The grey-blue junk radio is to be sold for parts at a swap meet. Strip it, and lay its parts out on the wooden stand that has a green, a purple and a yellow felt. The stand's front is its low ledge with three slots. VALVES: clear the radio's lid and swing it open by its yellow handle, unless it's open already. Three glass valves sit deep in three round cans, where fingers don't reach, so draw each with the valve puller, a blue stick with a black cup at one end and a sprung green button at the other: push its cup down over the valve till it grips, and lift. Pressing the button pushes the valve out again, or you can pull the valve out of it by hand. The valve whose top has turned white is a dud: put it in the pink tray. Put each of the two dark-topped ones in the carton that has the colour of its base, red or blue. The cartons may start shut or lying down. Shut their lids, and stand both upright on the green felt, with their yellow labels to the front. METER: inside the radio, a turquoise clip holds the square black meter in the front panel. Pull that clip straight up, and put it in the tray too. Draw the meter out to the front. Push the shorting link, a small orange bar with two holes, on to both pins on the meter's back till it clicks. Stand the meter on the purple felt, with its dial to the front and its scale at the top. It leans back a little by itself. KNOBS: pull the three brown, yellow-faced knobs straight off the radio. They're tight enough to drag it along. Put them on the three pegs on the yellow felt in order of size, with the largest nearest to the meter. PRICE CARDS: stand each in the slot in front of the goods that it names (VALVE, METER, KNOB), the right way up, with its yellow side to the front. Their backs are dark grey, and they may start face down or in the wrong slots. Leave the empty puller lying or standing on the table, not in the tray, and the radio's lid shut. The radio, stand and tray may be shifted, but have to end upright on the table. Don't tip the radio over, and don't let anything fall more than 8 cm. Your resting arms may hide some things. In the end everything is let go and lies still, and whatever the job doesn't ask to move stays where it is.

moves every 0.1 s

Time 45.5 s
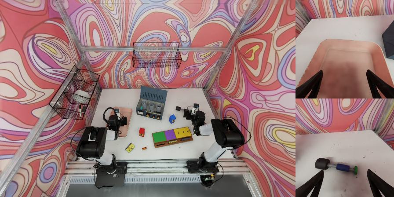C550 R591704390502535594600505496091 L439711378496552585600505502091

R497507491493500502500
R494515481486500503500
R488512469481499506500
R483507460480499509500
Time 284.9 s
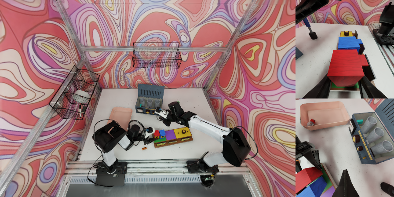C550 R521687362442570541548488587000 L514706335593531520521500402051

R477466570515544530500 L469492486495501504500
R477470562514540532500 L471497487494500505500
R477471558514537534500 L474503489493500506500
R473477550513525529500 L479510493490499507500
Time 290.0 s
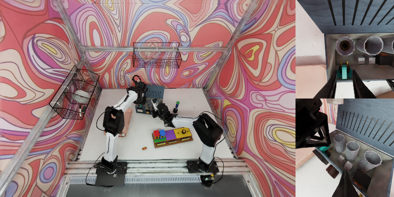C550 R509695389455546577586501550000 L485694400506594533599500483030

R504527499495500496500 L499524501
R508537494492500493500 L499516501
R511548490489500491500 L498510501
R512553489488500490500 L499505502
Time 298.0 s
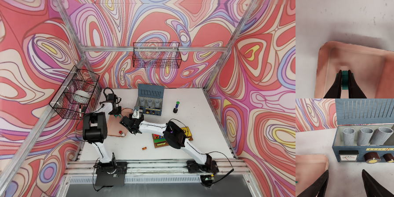C550 R480702380512542590599503486069 L433711388498594534600500505011

R507503503501503496500
R504500501
hold
hold
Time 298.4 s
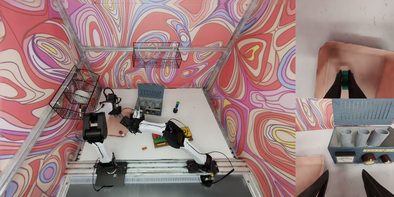C550 R481702380515541590599500483069 L433711388498594534600500505011

hold
hold
L500500499500500500516
L500500499500500500516
L500500499500500500513
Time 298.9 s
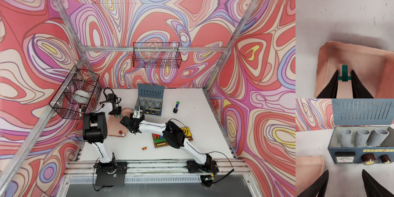C550 R481702380515541590599500483069 L433711388498594534600500505025

hold
hold
hold
R499502507501499502500 L500491495498500500500
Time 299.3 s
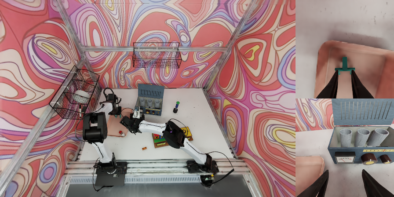C550 R481702381515541590599500483069 L433711387498594534600500505025

R499503515502499504500 L501483489497500500500
R501507518501499503500 L501472488
R505513519 L501461492
R505518517 L500459500504500500500
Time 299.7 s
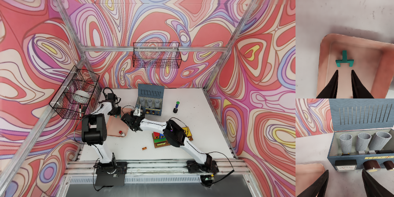C550 R482700385515538591598505482069 L433708384498595530600500505025

R503522515497498498500 L499464503505500500500
R500522512497497497500 L499477502503500500500
R499520512497497498500 L500485501
R497513508498497499500 L500488502
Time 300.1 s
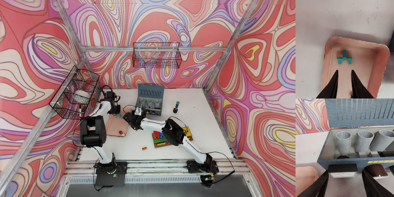C550 R484706390517539591598502481069 L433702384498595532600500505025

R496506505498497501500 L500488503
R494502503499497502500 L500488504
R493501502499497502500 L500488504
R494502501499497502500 L500489504
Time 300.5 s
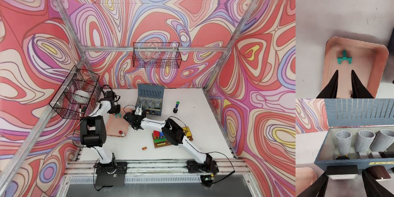C550 R484707391517539591598502481069 L433701384498594533600500505025

R494502501498497502500 L500492502
R495502501499497501500 L500495501
R497502501
hold
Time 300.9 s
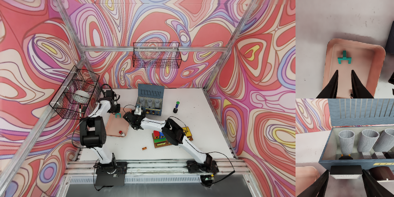C550 R482707391514540591599503484069 L433699384498594534600500505025

hold
R502502500
R503502499
R503502499
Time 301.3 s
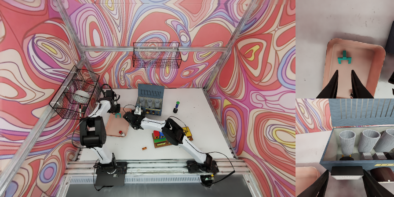C550 R482707391513540591599503484069 L433699384498594534600500505025

R502502499
R502501499
hold
hold
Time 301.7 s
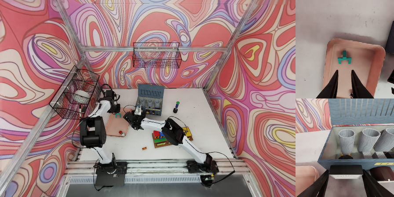C550 R483707391514540591599502484069 L433699385498594534600500505025

hold
R500498500
R500498500
R500498500500500500467
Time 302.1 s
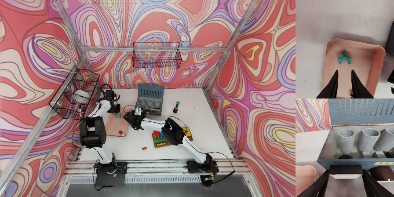C550 R483708391514540591599502484062 L433699385498594534600500505025

R500498500500500500467
R500498500500500500483
R499498500500500501486
R499498500500500501486
R499498500500500501486
R498498494
R497498489
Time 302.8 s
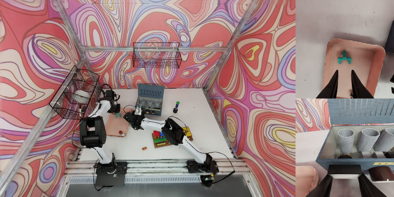C550 R483708391514540591599502484052 L433699385498594534600500505025

R497498484
R497499479
R496499470
R495499463
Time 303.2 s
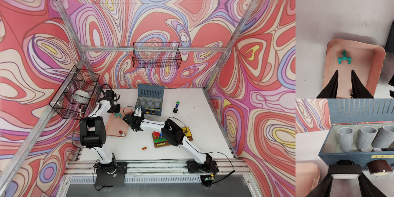C550 R482708387514539591598504483052 L433699385498594534600500505025

R495498462494494497490 L507501493499512504500
R497497465489489496490 L513502485498523507500
R506485469481481495490 L522503473497536511500
R511468471475475495490 L531506461495545513500
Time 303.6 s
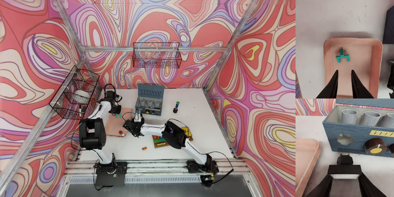C550 R483713375507552585600493496052 L437698381499594534599506485025

R515454470473467496490 L535508455493549514506
R516449469472462498490 L535510453492550514506
R520456466474457499490 L533512452492550515506
R520465462476452500490 L532513450492550515500
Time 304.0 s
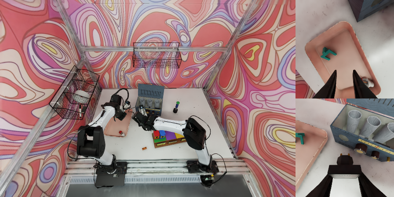C550 R492697367483573566595496530052 L449698370504595531578517440032

R521472458480449503490 L530513449492549515505
R520473455484446507490 L528512450492548516500
R518469456491445514490 L527513450493548516500
R515465457497445519490 L526514450493548517500
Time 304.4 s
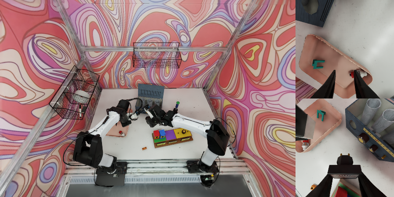C550 R505691357455581538573509568052 L461699357506596526537522410036

R513463458504446525490 L524514450494548517505
R510460460509446530490 L522513451494547517505
R512462462514449534490 L521513451495547517505
R513462463518451536490 L520514451495546517500
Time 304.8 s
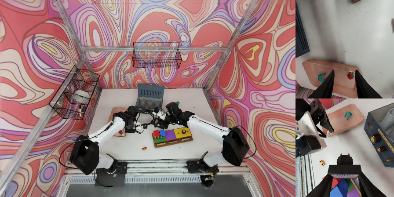C550 R516685348428567515536519591052 L473700344506597522486523404042

R514466464520456536490 L519514451495546518500
R514469465522460536490 L518514452496546518500
R512474469519467532490 L517513453496546518506
R511479472516473528490 L516514454497546519506
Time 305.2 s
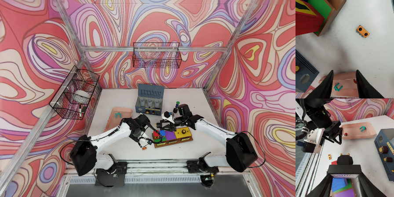C550 R523683342411545499505512599052 L484701330505598520439519423047

R507482479512480522490 L514514456497545519505
R505485484508486517490 L514514458498544519500
R501485488506489512490 L511516465498538518500
R499486490504491510490 L510515472499533515500
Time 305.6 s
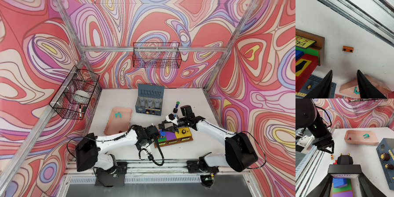C550 R526682339407536493494504600052 L493703317502598518410509458050

R498487491502493508490 L503518483500521512500
R498489492501494507490 L496521491500512510500
R498490492500495506490 L493518497500505508500
R498490492500495506490 L490516498500503507500
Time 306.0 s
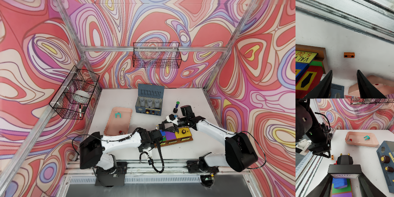C550 R525681339406534492492502600052 L495705315501598518405506469050

R498491493499496505490 L488514497500502507500
R499493495500497504490 L487513496499502508500
R499495496500498503490 L487512496499502508500
R500497498 L487512496499502508500
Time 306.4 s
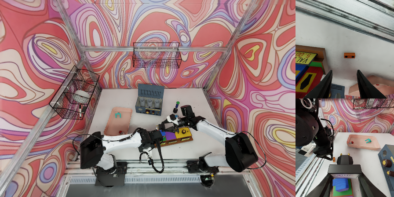C550 R525679337405530489489502599052 L495707315500598519405505470050

L487511496499501507500
L491507497499501505500
L494503498
R500502500 L497501499
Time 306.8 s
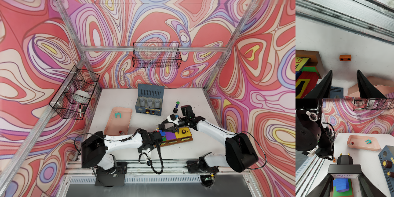C550 R525678337405529488488501599052 L493709314496598518404501471050

L497500499
L498500499
hold
hold
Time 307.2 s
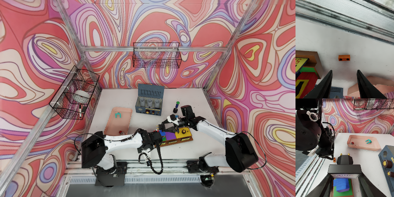C550 R525679337405529488488502599052 L493709314495598518404500472050

hold
hold
L503507502501499498500
L506514505501498497500
L507519505501497497500
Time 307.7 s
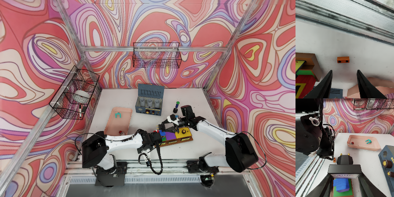C550 R525679337405529488488502599052 L492712314494598517404499472050

L508519506501497497500
L508517506502498496500
L506516506502498496500
L504514505501498497500
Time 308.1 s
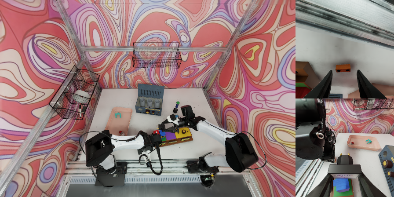C550 R525679337405529488488502599052 L492718314493598517404498472050

L503513505501498498500
L504508505501498497500
L504504505501498497500
L505501505501498497500
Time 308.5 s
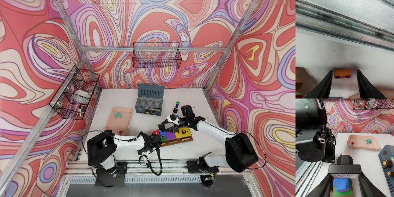C550 R525679337405529488489502599052 L492720314493598517404498472050

L504500505501498497500
L504500505501498498500
L503500505501498498500
L502500504
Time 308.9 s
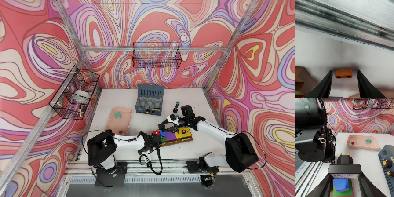C550 R525679337405529489489502599052 L492720314494598517404499471050

L502499503
L502499502
L501499501
hold
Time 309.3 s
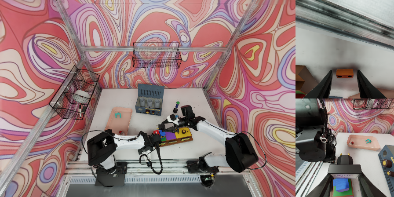C550 R525679337405529489489502599052 L493720315495598517405500470050

L501499500500500500469
L501500500500500500469
L501500500500500500483
L501499500500500500486
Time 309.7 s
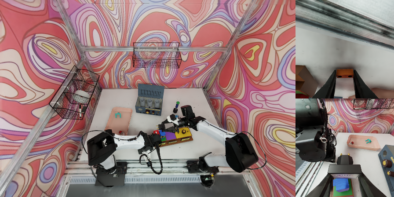C550 R525679337405529489489502599052 L493720315495598517405500470033

L501499500500500500486
L501499500500500500486
L498488497498499501490
L495477493496499501490
L501464497493489491490
L507455500489480480490
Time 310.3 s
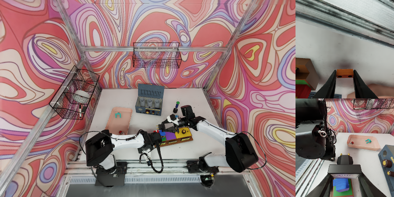C550 R525679337405529489489502599052 L493715316497599515406502466033

L512456504487472472490
L515462505485469468490
L516469503483469467490
L518471505482470466490
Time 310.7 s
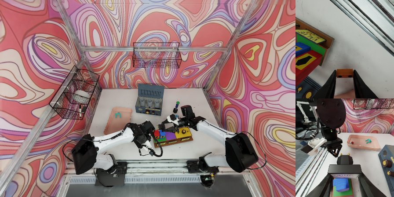C550 R525679337405529489489502599052 L494704320518598508423520439033

L519470505481471464490
L520468506481472462490
L521464507481474460490
L523461509482476458490
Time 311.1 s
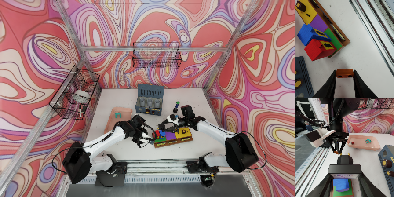C550 R525679337405529489489502599052 L496696325550587504460527412033

L524456511482478456490
L524453513482480455490
L522449514483484455490
L520447515485487455490
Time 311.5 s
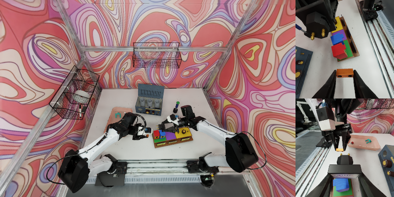C550 R525679337405529489489502599052 L499688330576565508495518402033

L517451514489491460490
L515455511492494465490
L515460510496497471490
L515463509498497475490
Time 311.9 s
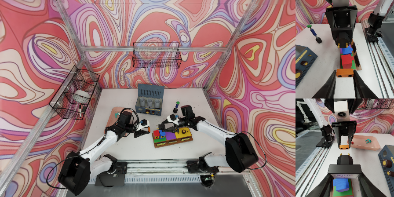C550 R525679337405529489489502599052 L502681335589544512511504401033

L517468506500499480490
L519474504501500483490
L520483501502502488490
L520490497502504492490
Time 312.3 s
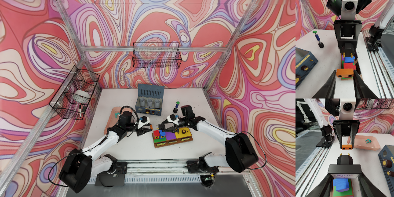C550 R525679337405529489489502599052 L506678337593534514515498401033

L514490497504504494490
L509489498505502495490
L505487499506501495490
L505488499506501495490
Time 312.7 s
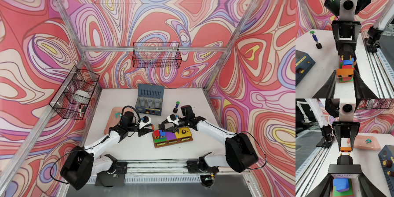C550 R525679337405529489489502599052 L508679337593534512514497401033

L504488499506502495490
L504489498506502496490
L503490498505502496490
L502492498504502497490
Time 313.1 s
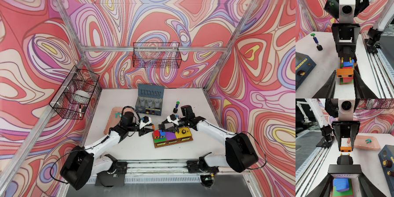C550 R525679337405529489489502599052 L509677337594531513514499401033

L501493499503501498490
L501494498502501498490
L501497498
L500499498
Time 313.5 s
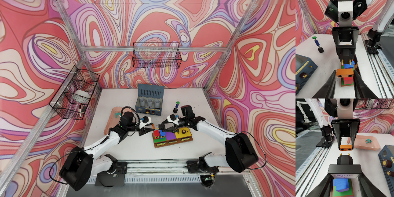C550 R525679337405529489489502599052 L509676337595529513513502401033

hold
hold
hold
hold
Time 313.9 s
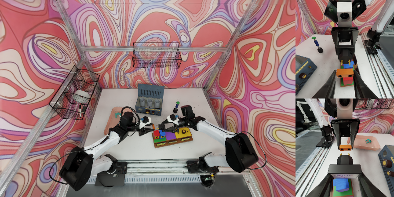C550 R525679337405529489489502599052 L509676336595529513513502401033

hold
L503501500500501500490
L506501500500502500490
L508501500
L509501501501502500490
L507499503
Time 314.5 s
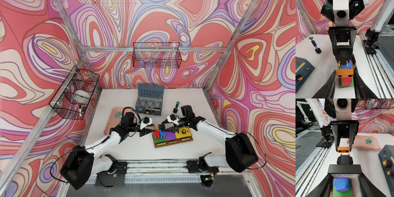C550 R525679337405529489489502599052 L511676335595529510510501401033

L505498504
L503497505
L503497505
L503497505
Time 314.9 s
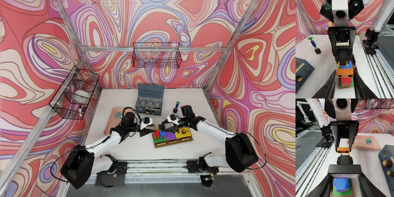C550 R525679337405529489489502599052 L511677335595529510510501400033

L503498505
L503497505
L502496505
L501495504
